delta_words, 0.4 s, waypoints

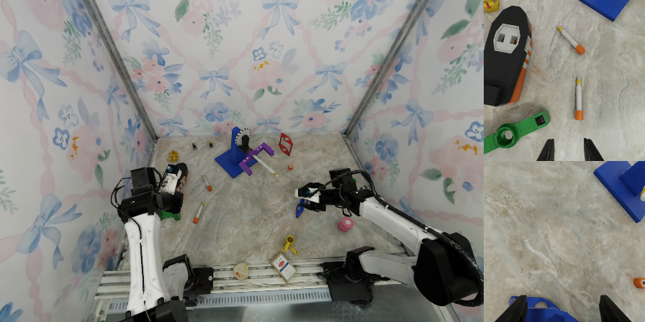R 251 738 396, -64 68 35, 11 -37 92, 59. L -227 646 341, 12 83 55, 98 -1 -19, 24. Camera 859, 1 78 62, 100 -1 0

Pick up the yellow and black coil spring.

R left 3 down 17 near 73 tipnear 12 ccw 19 tipright 4 open 1 L right 0 tipaway 0 close 1
